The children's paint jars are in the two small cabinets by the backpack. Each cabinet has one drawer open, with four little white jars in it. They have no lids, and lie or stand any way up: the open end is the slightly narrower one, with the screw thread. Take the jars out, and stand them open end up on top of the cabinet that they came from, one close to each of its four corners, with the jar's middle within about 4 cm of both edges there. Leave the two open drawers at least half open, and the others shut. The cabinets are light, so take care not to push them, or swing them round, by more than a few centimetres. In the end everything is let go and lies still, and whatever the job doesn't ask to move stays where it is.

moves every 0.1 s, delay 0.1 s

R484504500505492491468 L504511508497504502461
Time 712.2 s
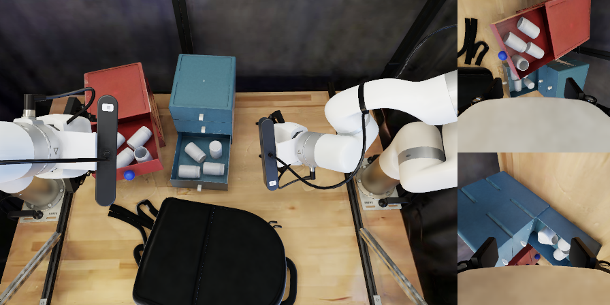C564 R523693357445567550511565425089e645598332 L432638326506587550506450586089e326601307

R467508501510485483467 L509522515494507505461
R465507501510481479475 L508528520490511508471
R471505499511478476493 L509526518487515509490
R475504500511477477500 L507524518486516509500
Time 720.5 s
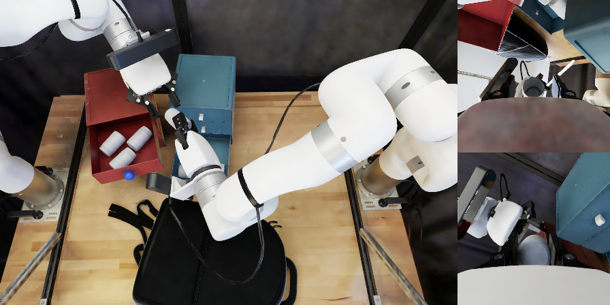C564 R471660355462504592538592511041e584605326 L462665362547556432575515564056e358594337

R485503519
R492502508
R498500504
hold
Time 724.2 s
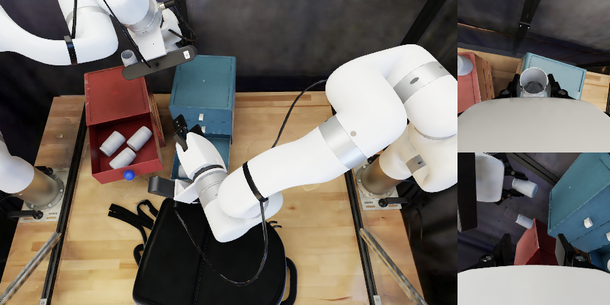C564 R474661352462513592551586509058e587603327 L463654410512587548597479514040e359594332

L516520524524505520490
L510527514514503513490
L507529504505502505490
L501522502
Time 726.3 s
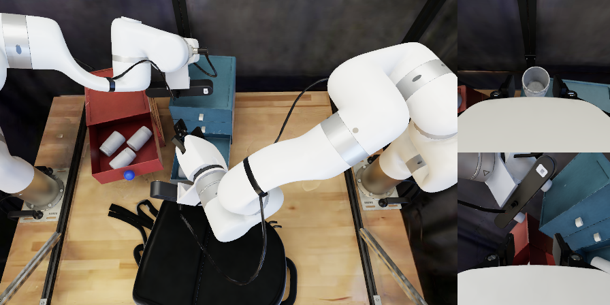C564 R474666350463529588573567509051e588602328 L468664415497571571600500504058e369596337

R496512496490486464500 L498470463498502501500
R496513500489482465500 L488476456496505502500
R495514500488480466500 L478484452493507504500
R495514501489478469500 L468495453490510506500
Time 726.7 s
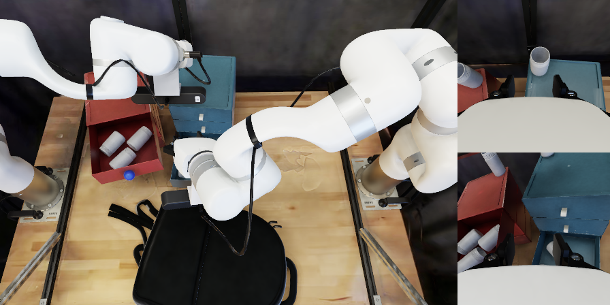C564 R473673348466559573594526522051e591600332 L464656401498575566600504500058e362595332

R494516501488476470500 L465501454489512506500
R495517502487473472500 L461506457488512506500
R493517502486472475500 L460509459487512507500
R495519502485470478500 L458511462487513506500
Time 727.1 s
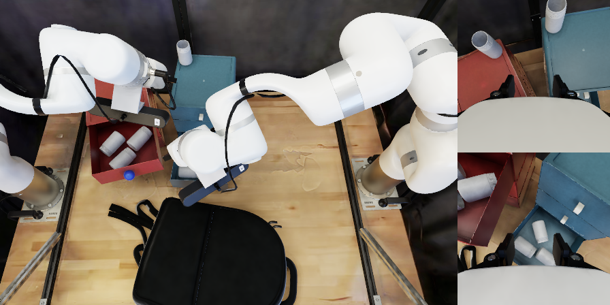C564 R471681348476585547581491558051e589601337 L450657381501585552597511480058e345594323

R494522501483468480500 L459513462487514505500
R495524502483468483500 L458518464488513504500
R494527500482467485500 L458521465488513503500
R495536498482469488500 L458528468489512503500
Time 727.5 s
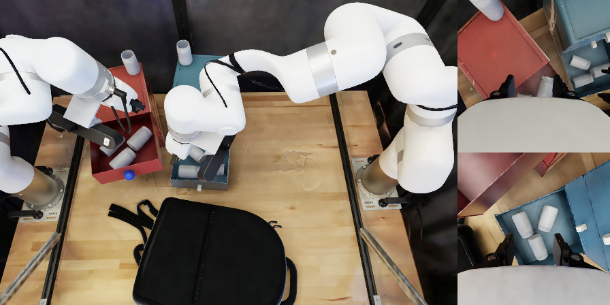C564 R470691347488598514538491592051e583605345 L433662365504594534590512458058e326598319

R494544498482472491500 L460532470490511502500
R498548497489484495500 L470542479493507502500
R498547496496496499500 L479547489497504501500
R502528494 L487532495498502502500
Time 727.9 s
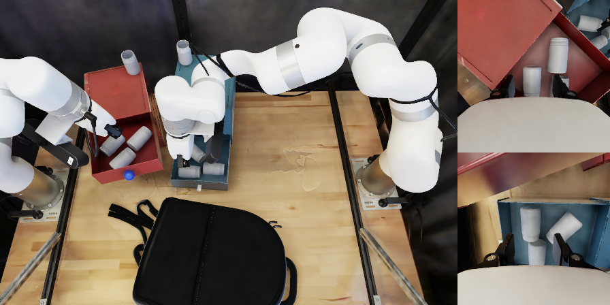C564 R468708347497600492506508599051e574613353 L420676355506597522583507445058e312605319

R503510497 L494511498
R499498500
R499498500
hold
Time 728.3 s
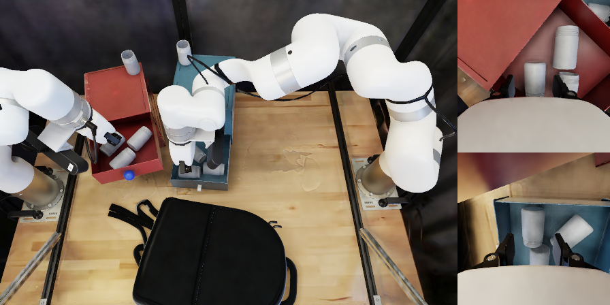C564 R468714346498600492505508600051e572615354 L418681354505598521582508444058e310606319

hold
R499513498 L499512501500500500490
R499528497 L499524501500500500490
R502533496 L496527501500500501493
R503528497 L496523501
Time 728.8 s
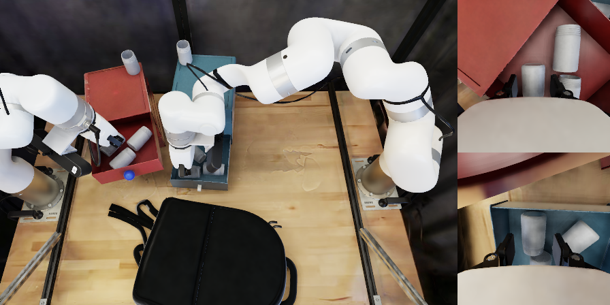C564 R468720345497600492505508600051e570617354 L418687354506598521582507443050e310606319

R501521498 L497518501
R502519498 L496515501
R501511499 L498508500
R501504500 L498503500
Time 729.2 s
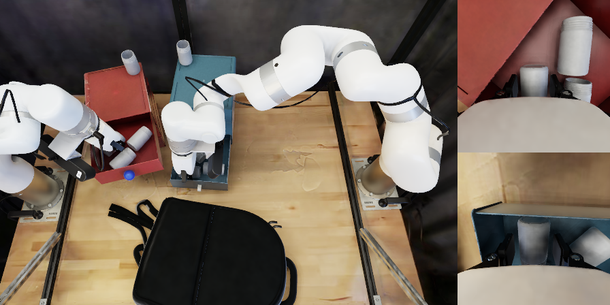C564 R468728344497600492505508600051e568619355 L417693354506598521582508443049e311605319

hold
hold
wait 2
R500500500500501500460 L500500500500500500460
R500500500500501500460 L500500500500500500460
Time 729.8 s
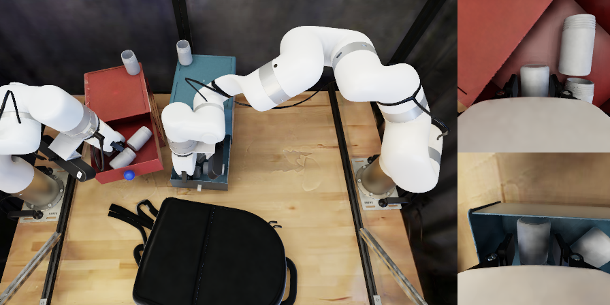C564 R468728344497600492506508599046e567620355 L417693354505598521582508443044e311605319

R500500499500500500460 L500500500500500500461
R500500499499500500461 L500500500500500500461
R500500499499500500461 L500500500500500500461
hold
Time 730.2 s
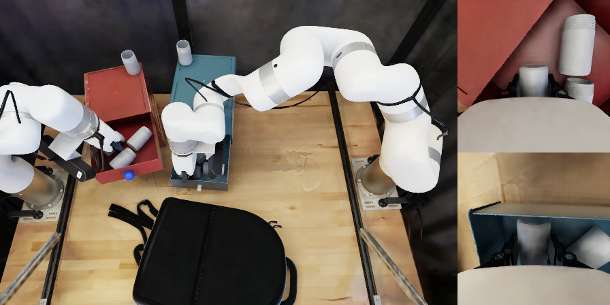C564 R468728344497600491506509599040e568620355 L417693354505598521582508443040e311605319

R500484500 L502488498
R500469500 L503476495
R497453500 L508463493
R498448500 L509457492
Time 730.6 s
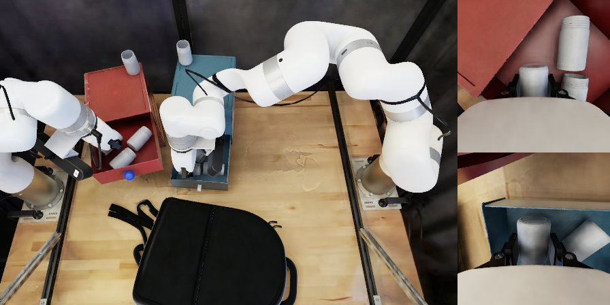C564 R469720344499600491506509599040e570617355 L417688353504598521582509444040e310606319

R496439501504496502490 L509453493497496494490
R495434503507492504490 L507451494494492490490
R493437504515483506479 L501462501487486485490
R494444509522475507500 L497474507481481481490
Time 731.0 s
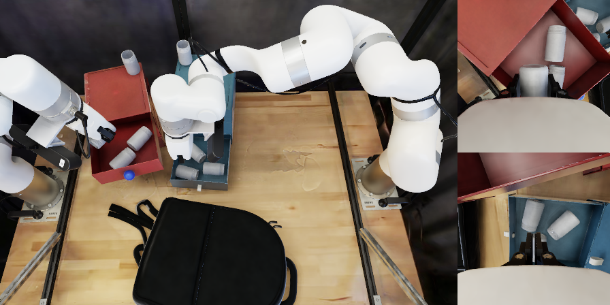C564 R468697346497600500496500600001e576611352 L419670350512598514587497451040e307608319

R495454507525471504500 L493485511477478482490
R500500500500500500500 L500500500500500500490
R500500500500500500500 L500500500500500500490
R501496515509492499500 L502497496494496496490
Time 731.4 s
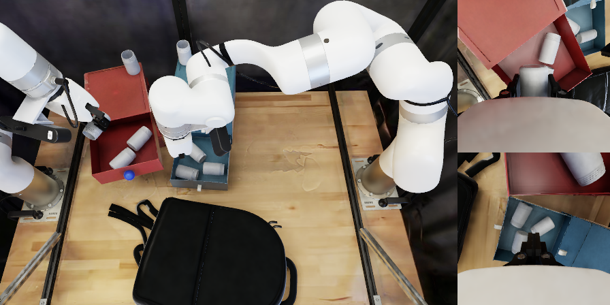C564 R467687351492598519473479594000e580607348 L418666351524597500592477468040e301614318

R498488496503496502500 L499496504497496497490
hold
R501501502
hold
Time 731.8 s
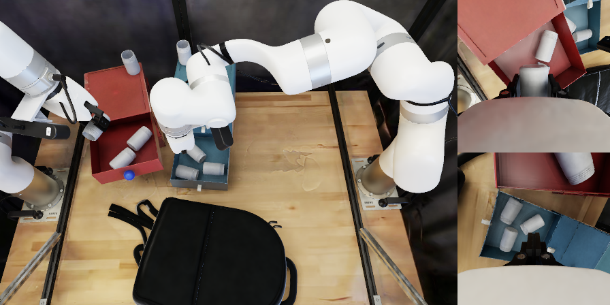C564 R467683349489597521470476592000e580607348 L418665352527596498592473471040e300614318

hold
R506518493492511500540
R512536487484522499540
R513547492481528496540
R510547495479531494530
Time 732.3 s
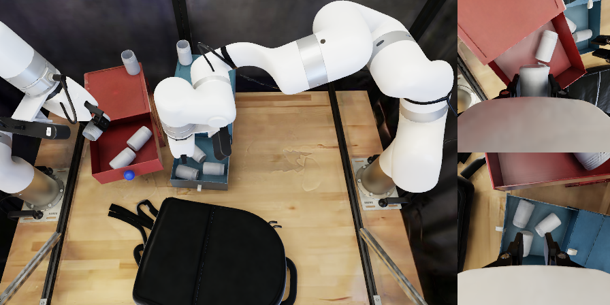C564 R469692346492599507492492599034e579608350 L418665352527596498592474471040e300614318

R502553498483526494518
R496558500488520494509
R498538497493510496500
R500512500498502498500
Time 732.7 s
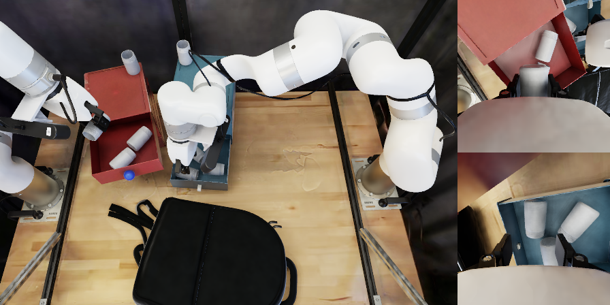C564 R469713344499599487527513595057e573614355 L418665352527596498592474472040e300614318

R498498500
hold
hold
hold
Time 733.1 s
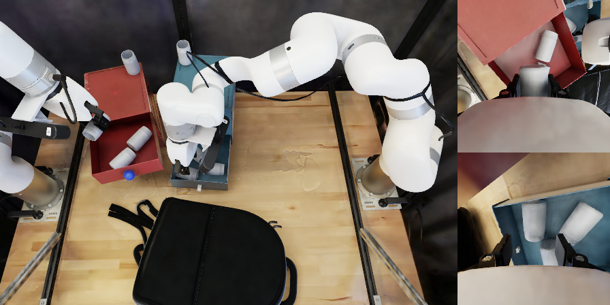C564 R469714344499599486528514595057e571616356 L418665352527596498592474472040e300614318

hold
R497515499500500500491
R493529498500499500491
R495533497499499499493
R495526499
R496518500
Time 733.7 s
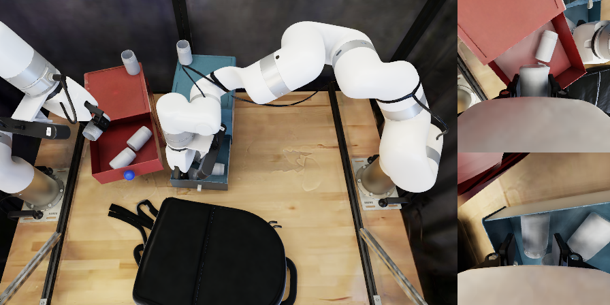C564 R467723343499599485527514595049e568621357 L418665352527596498592474472040e300614318

R497515499
R498508500
R500503500
hold
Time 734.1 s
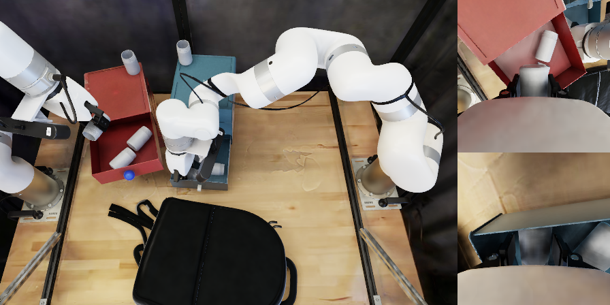C564 R466728343500599485527514595049e565623358 L418665352527596498592474472040e300614318

hold
hold
R500500501501500500460
R500500501501500500460
R500500500500500500461
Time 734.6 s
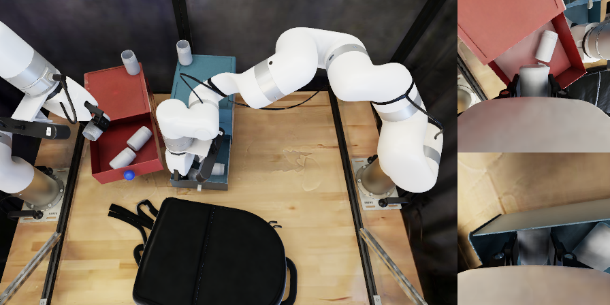C564 R466728343500599486527514595040e565623358 L418665352527596498592474472040e300614318

R500500500500500500461
R500500500500500500461
R504484500 L494498508491493494490
R507469501 L489495516482486489490
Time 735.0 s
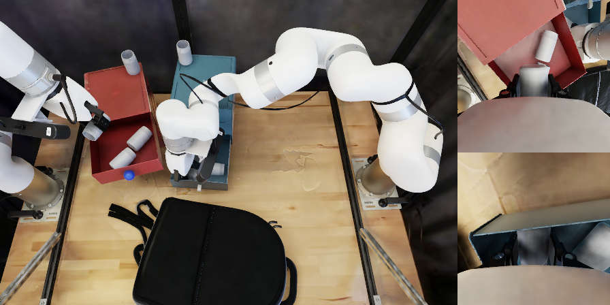C564 R466728343500599486527514595040e566622357 L418664352529596496592472474040e299615317

R509450501 L488496517476482488490
R513442500 L491498514473481488490
R510436503507492504490 L492499512472482489490
R508436505513484507490 L492500511471484491490
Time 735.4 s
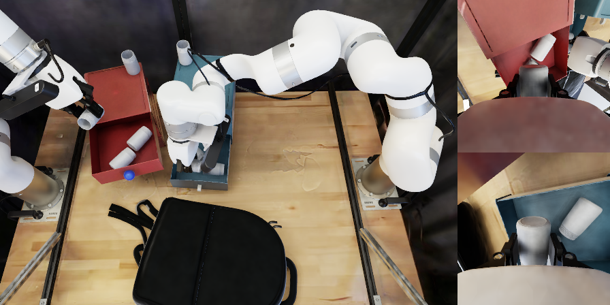C564 R471705345499600490522510597040e575613355 L414662358550582471587452515040e295620315

R505443506520476507490 L493500510469485493490
R501451510525470506490 L493501511468486494490
R499461509527469503490 L493502512468488495490
R498465511529469501490 L493502512467489496490
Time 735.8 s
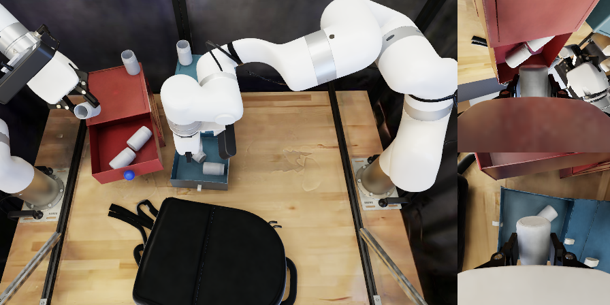C564 R472686349490598518486481597040e584605349 L411662362563562452577459548040e295620317

R497470512530470497490 L493503512466491497490
R497472513531472494490 L493504513466493498490
R496476514531473490490 L493510513469495500490
R496478516532475488490 L494516513473497500490
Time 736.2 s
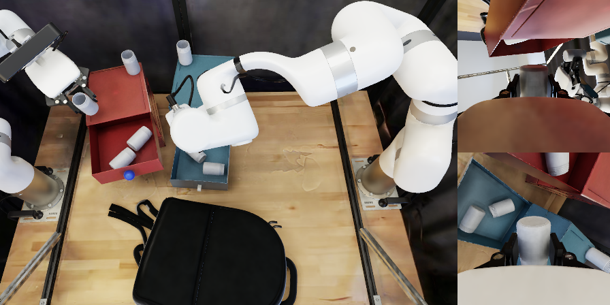C564 R471673356480581554445445563040e587602343 L409663366571532437570486571040e298615326

R495480518533478486490 L496519508485498500490
R495482519534480483490 L498520505495499501490
R495485520534483481490 L500515501
R496487523534486480490 L500512499
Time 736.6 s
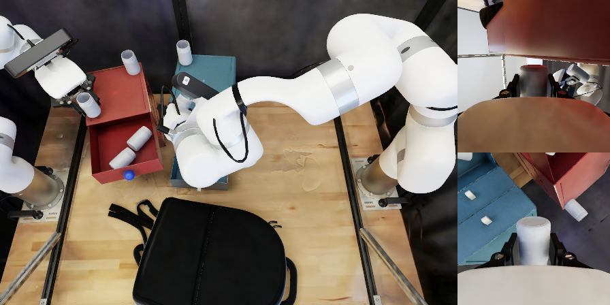C564 R468663364472551581419442509040e586603340 L408670369572520433568500573040e301612335

R495490526534490478490 L500506499
R495492529535493477490 L500502499
R495504531533497477490
R496515533531500478490
